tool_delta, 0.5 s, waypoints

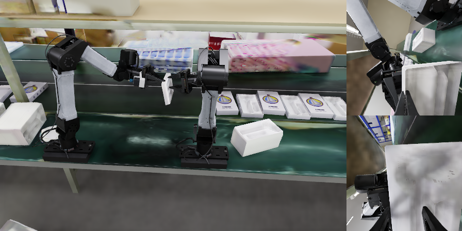R -10 530 983, -94 21 29, 14 96 -24, 46. L -49 502 942, 93 9 -36, -16 97 -17, 2. Camera 710, 0 59 81, 100 0 0

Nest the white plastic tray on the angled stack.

R505495507500503496501 L500500500500499499498
